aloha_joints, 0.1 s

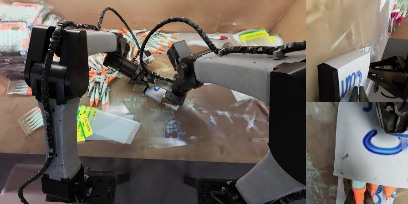R joints 25 108 65 -36 -10 -43, 318 -47 20, 9 24 -97, 94 -35 0, 13. L joints -9 139 98 -65 61 18, 371 22 36, -27 -84 -47, -14 -45 88, 4. Camera 56 -1 549, 42 4 -91, 4 -100 -2
[-0.157, 2.425, 1.705, -1.132, 1.058, 0.314, 0.04, 0.444, 1.890, 1.130, -0.624, -0.183, -0.753, 0.14]

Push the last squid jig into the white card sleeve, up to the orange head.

[-0.166, 2.423, 1.695, -1.138, 1.029, 0.313, 0.05, 0.444, 1.891, 1.130, -0.624, -0.185, -0.753, 0.10]
